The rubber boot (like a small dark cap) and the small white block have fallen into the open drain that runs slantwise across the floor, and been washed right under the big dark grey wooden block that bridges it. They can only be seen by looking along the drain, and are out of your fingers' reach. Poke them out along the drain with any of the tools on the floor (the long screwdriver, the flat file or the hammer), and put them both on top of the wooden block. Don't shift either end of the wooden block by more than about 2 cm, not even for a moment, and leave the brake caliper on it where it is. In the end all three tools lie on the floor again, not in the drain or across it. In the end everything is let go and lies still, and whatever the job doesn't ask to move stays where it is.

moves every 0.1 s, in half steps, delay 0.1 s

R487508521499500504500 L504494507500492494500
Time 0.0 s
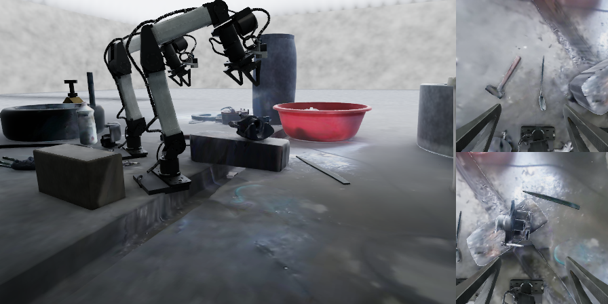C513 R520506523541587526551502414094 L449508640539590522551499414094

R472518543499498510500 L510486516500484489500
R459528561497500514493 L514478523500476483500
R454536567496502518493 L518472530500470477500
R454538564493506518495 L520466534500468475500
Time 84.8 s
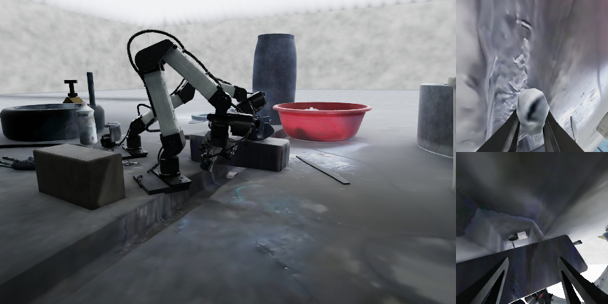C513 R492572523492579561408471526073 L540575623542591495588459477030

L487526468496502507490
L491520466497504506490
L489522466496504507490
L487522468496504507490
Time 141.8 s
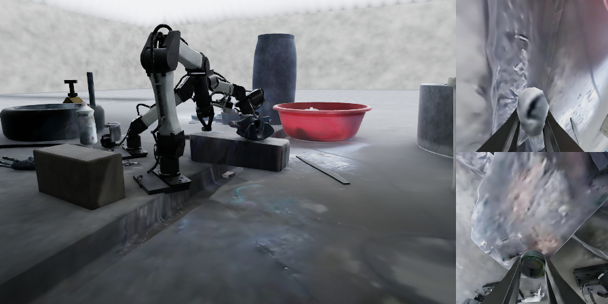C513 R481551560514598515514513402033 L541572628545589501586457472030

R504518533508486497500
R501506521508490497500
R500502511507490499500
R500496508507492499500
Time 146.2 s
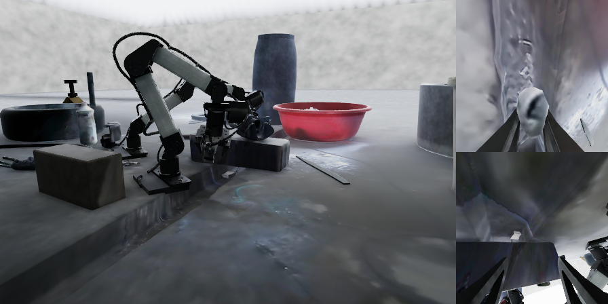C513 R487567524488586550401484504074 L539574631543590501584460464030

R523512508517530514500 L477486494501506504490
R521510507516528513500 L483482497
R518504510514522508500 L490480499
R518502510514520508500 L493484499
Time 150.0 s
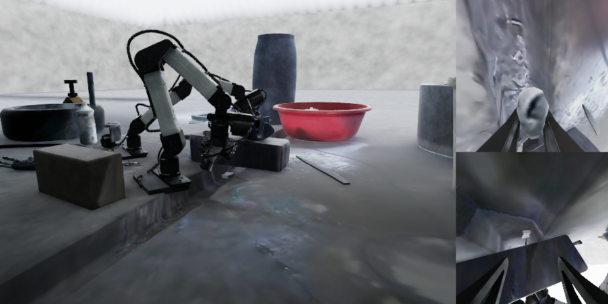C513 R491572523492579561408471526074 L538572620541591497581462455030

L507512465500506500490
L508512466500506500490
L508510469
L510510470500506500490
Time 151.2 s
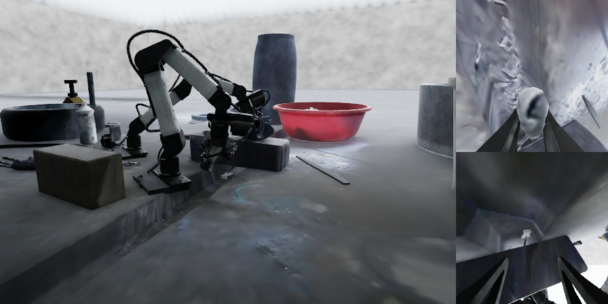C513 R491572523492579561408471525074 L539572611541591494578462451030

L508508489
L507508490
L507508490
L506508491
L503510497
L501510501
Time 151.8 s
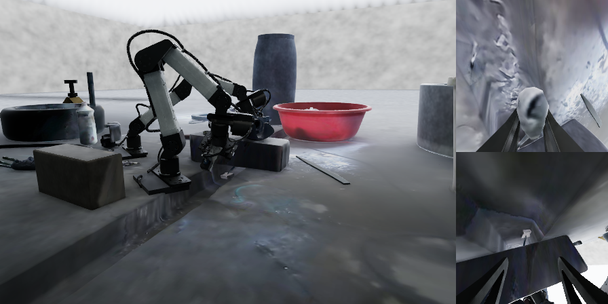C513 R492572523492579561408471525074 L540572610541591494578462450030

L500510500
L500510500
L500508500
L500508500
L500508500
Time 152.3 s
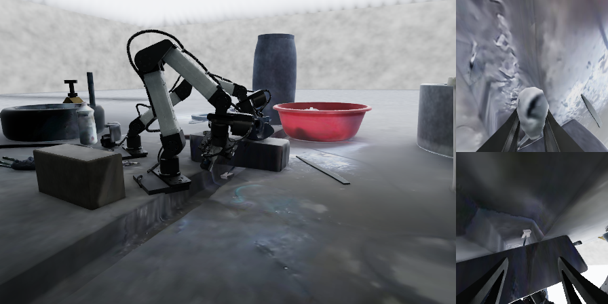C513 R492572523492579561408471525074 L540572610541591494578462450030

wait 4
L499500507499500499490
L499500513496498499490
L496500518493498499490
L494502523493496499490
L490504544492490500490
L483508568493486501490
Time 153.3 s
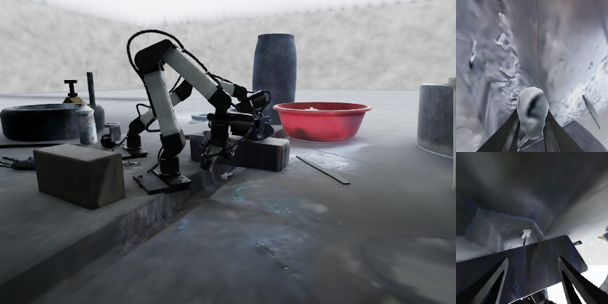C513 R492572523492579561408471525074 L540573610540591494579462452030

L478508588493482501490
L475510591493480501490
L480508562493486501490
L483504548493488501490
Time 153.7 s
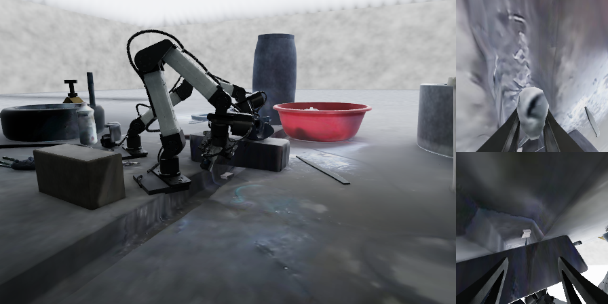C513 R492572523492579561408471525074 L537574622540592497583463459030

L486502540494490500490
L485502541493490499490
L486502534494490500490
L486512531493492501490
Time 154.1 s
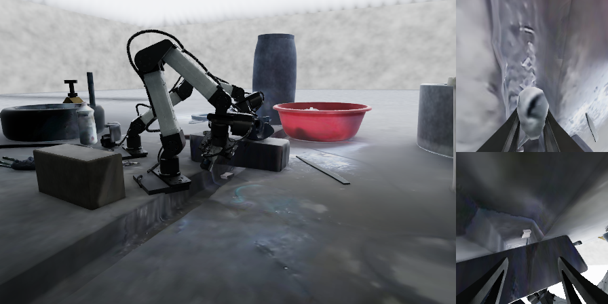C513 R492572523492579561408471525074 L536575627539592498585463462030

L489516523493494501490
L489520514492494503490
L492520511492496503490
L492518509492496503490
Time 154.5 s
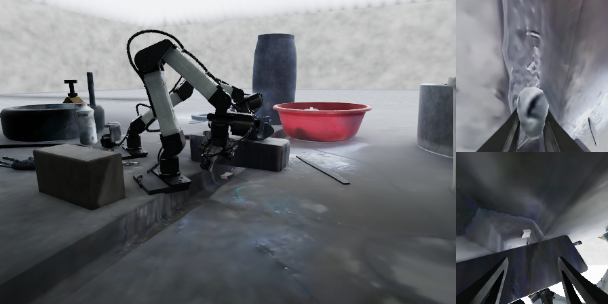C513 R492572523492579561408471525074 L535577630538592498586464464030

L490516507492496503490
L492512506493494501490
L492508506493496501490
L492508506493496501490
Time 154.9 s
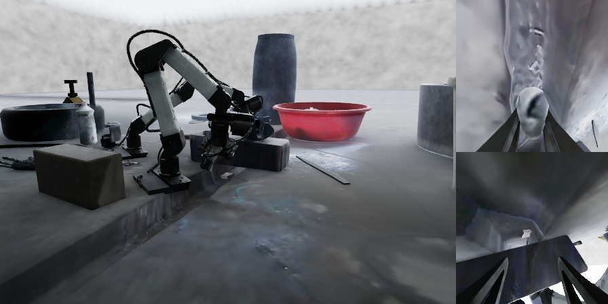C513 R492572523492579561408471525074 L534580630537593497587465465030

L492508506493496501490
L493508507494496500490
L493506507494496500490
L493506507494496500490
L493506507496496501490
L496502504
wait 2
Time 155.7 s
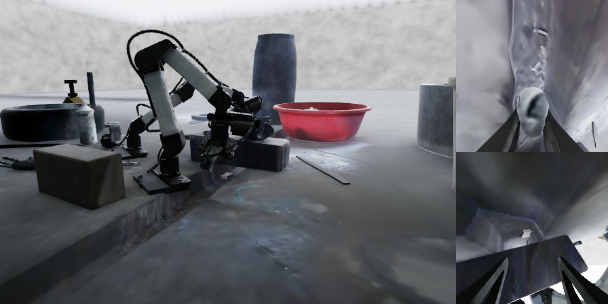C513 R492572523492579561408471525074 L534580631536593497587465467030

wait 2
L500500492
L501500487499504501490
L503500480
L503500475500506500490
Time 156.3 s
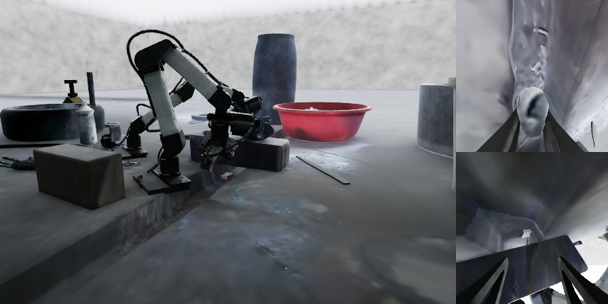C513 R492572523492579561408471525074 L534581631537593496587464467030

L503498472500506500490
L504498470500508500490
L507492465500508500490
L510490462501510499490
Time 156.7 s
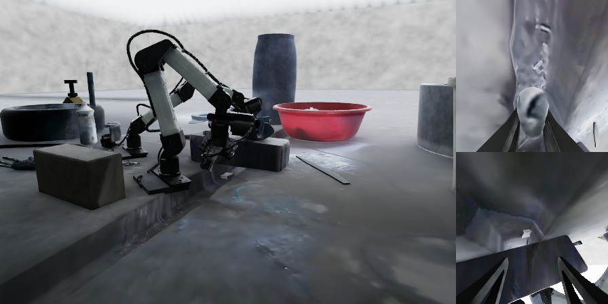C513 R492572523492579561408471525074 L533582630536593495588465467030

L513490456501510499490
L513490453501510499490
L513490453501510499490
L513490453501510499490
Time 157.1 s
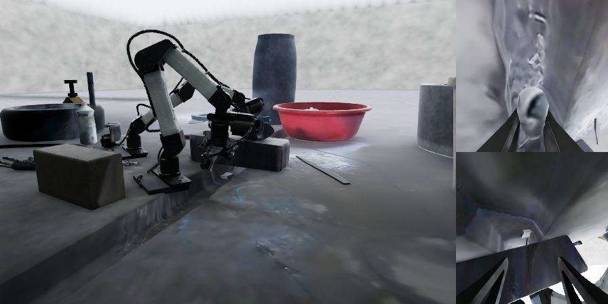C513 R492572523492579561408471525074 L534582624535593494586465464030

L513490456501510499490
L513490456501510499490
L513488456500510497490
L514488455501510496490
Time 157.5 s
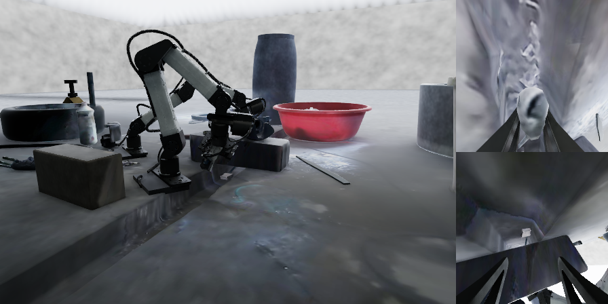C513 R492572523492579561408471525074 L535582620535593493585465461030

L513488453501510496490
L514488452501510496490
L513488453500508497490
L513488453500508497490
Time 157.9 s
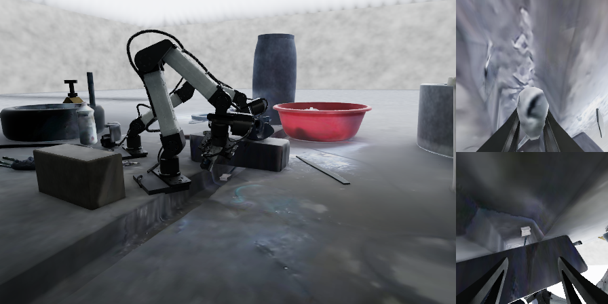C513 R492572523492579561408471525074 L536582615536593491584464458030

L511488455501508496490
L511488455501508496490
L511488463501506496490
L510488465501506496490
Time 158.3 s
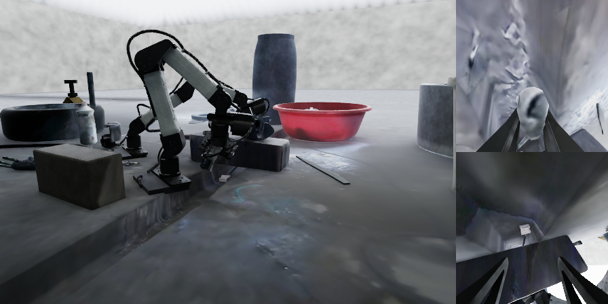C513 R492572523492579561408471525074 L537581610536593490582464456030

L508488469501506496490
L508488469501506496490
L508488466500506497490
L508488463500506497490
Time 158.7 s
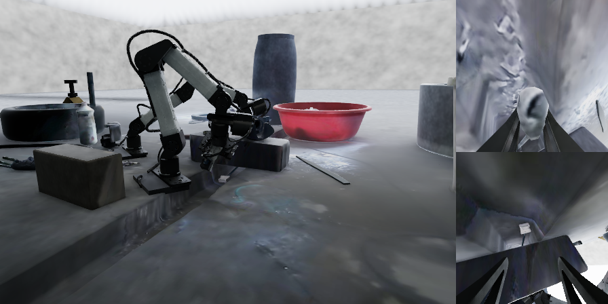C513 R492572523492579561408471525074 L538581608536593490582463455030

L508488463501506496490
L508488466501506496490
L507488473501506496490
L506488480
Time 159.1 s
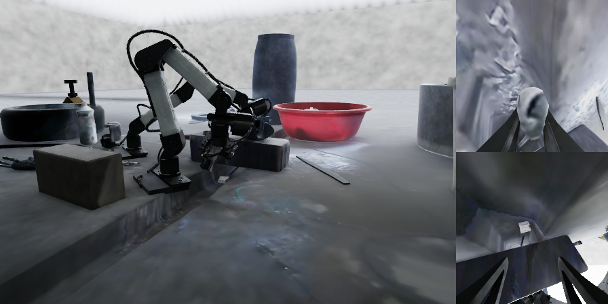C513 R492572523492579561408471525074 L538581605536593489581463454030

L504488484
L504488484
L504488484
L504488484
L504488487
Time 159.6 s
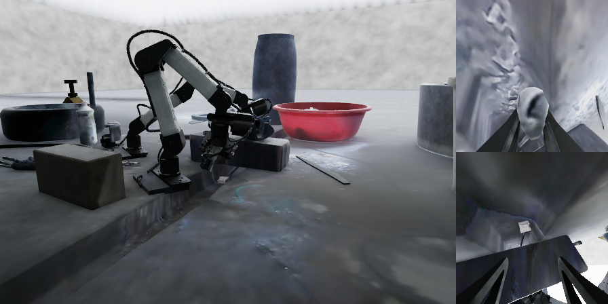C513 R492572523492579561408471525074 L539582604536592488580463453030

L504486493
L503486503
L503488508
L501488510
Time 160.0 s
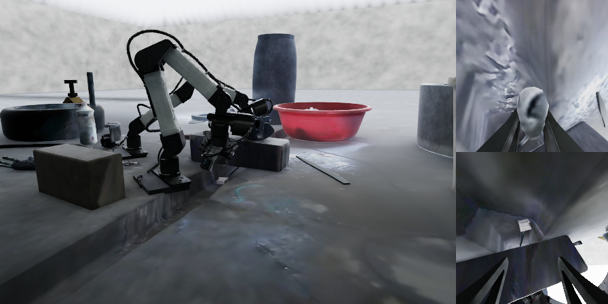C513 R492572523492579561408471525074 L539582602536592488579462452030

L501488510
L501488510
L501488507
L501488504
L503488503
L501488501
L501488501
L501490501
L501492501
L501496501
hold
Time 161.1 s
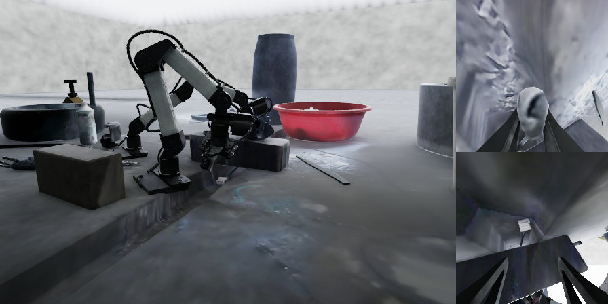C513 R492572523492579561408471525074 L539580602537592488579462452030

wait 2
L489508520500492506490
L479512538500484508490
L468516552499478513490
L462516561499474513490
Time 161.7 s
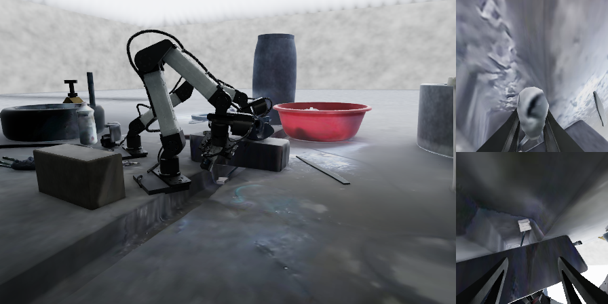C513 R492572523492579561408471525074 L538581603536592488580463453030

L469510551499476510490
L472508534499482510490
L476508521497486508490
L480506511499490507490
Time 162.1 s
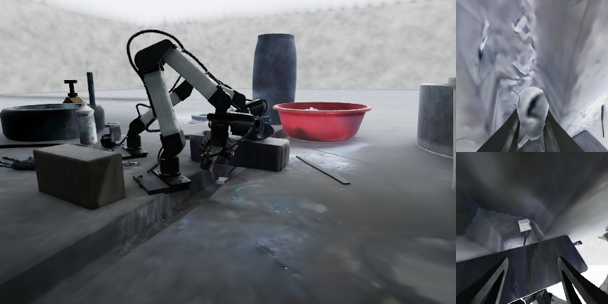C513 R492572523492579561408471525074 L534583611533594491585466460030

L477510511499488510490
L477510514500488508490
L476510516499488510490
L479510516499488507490
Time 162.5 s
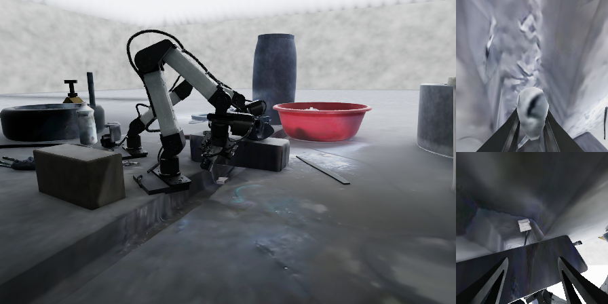C513 R492572523492579561408471525074 L532584611531595492587468462030

L484508510499490507490
L486512506499492507490
L490512501499494507490
L490516499499494507490
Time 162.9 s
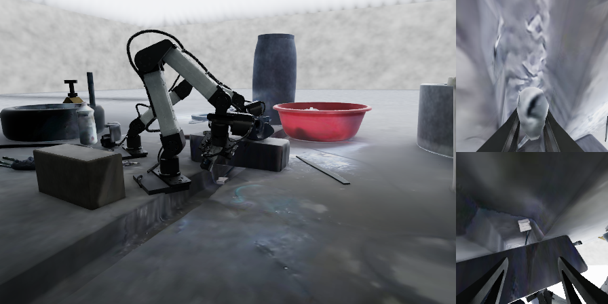C513 R492572523492579561408471525074 L531584612530595492588469464030

L490516499499494507490
L490516499499494507490
L490516499499494507490
L490516499499494507490
L490514499499494507490
L490514499500496506490
L490514499500498506490
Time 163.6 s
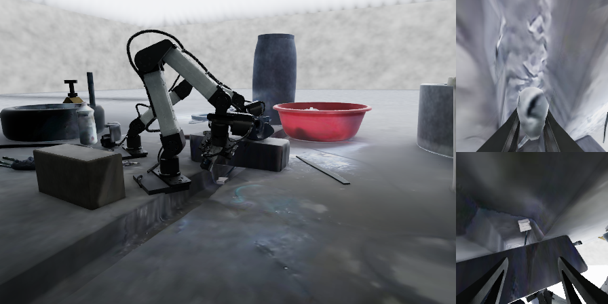C513 R492572523492579561408471525074 L530585612530595493589469466030

L490514499
L490514499
L490514499
L490514499
L493512499
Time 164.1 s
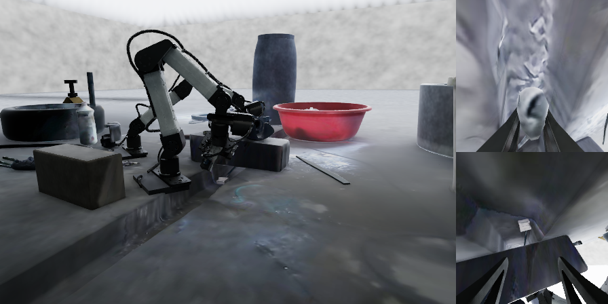C513 R492572523492579561408471525074 L530585613530595493589470467030

L493510499
L496510499
L497508500
L497508500
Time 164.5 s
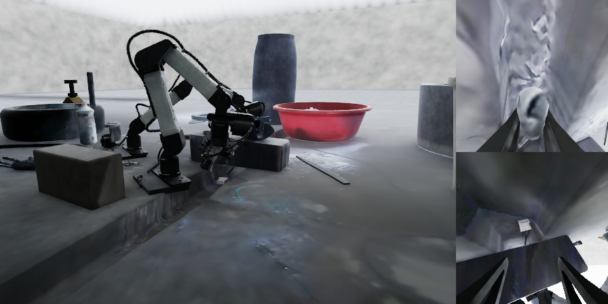C513 R492572523492579561408471525074 L530585612529595493590470467030

L497508500
L499508499
L499508499
L500508500
L500506500
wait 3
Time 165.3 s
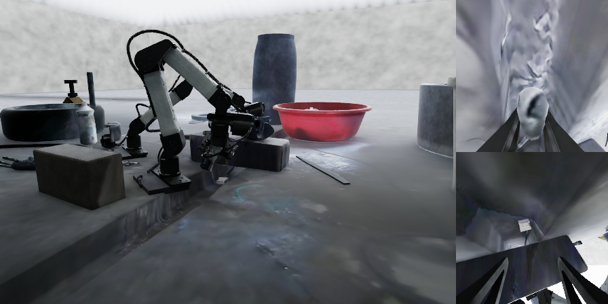C513 R492572523492579561408471525074 L529586612528596493590471467030

L501500493
L503500486500504500490
L504500482
L506500475500506500490
L507500465499506499490
L510498459499508499490
L511494458500508497490
L513492459499508496490
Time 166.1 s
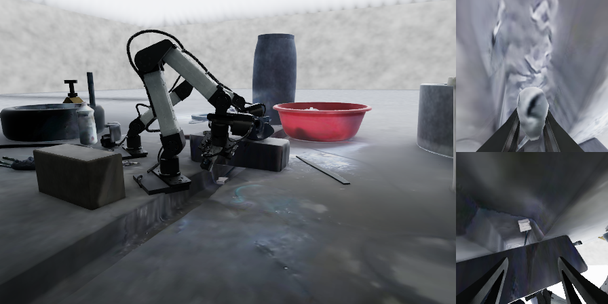C513 R492572523492579561408471525074 L529587608527596492589472464030

L513488462500506494490
L514488463500506494490
L514488463499506493490
L517488463499506493490
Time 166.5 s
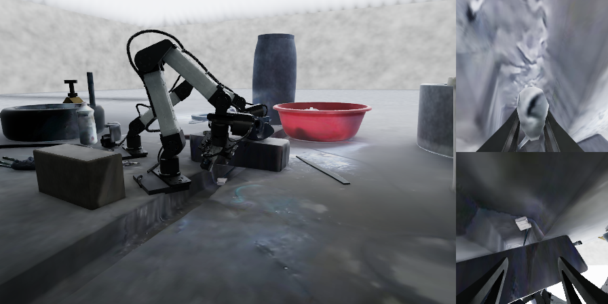C513 R492572523492579561408471525074 L530587603527596491588472461030

L517488466499504493490
L517486469499504493490
L518486470499502493490
L518486473499502490490
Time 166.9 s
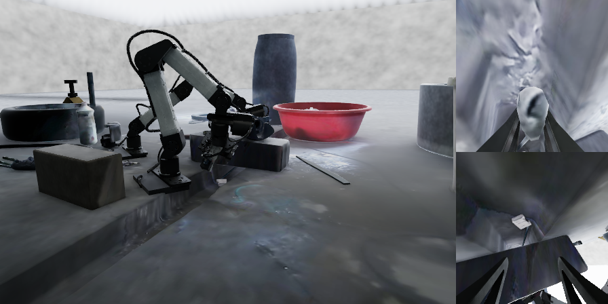C513 R492572523492579561408471525074 L530587599526596490587472459030

L520486474499502490490
L520484474499502490490
L521484479499502490490
L521484484499500490490
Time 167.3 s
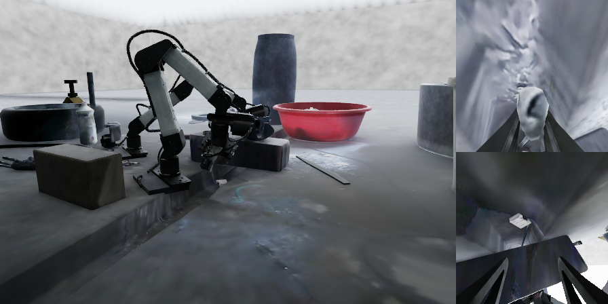C513 R492572523492579561408471525074 L530587596526596489586472458030

L521484487499500490490
L521484490499498490490
L521484490499498490490
L520484491499500490490
